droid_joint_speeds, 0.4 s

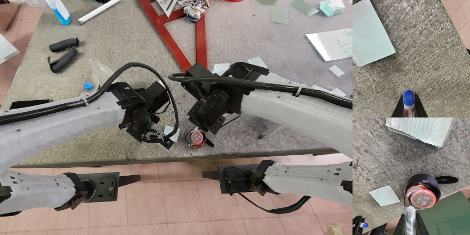R joints 43 87 65 -65 -5 83, 188 -104 99, -2 11 -99, -64 -76 -7, 12. L joints -48 98 62 -55 2 81, 190 80 41, -2 -2 -100, -78 63 0, 10. Camera 45 -8 557, 36 -4 -93, -5 -100 2

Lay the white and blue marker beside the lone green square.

[0.18, 0.07, -0.14, 0.12, 0.07, 0.35, 1.00, 0.00, 0.07, -0.11, 0.19, 0.00, 0.00, 1.00]
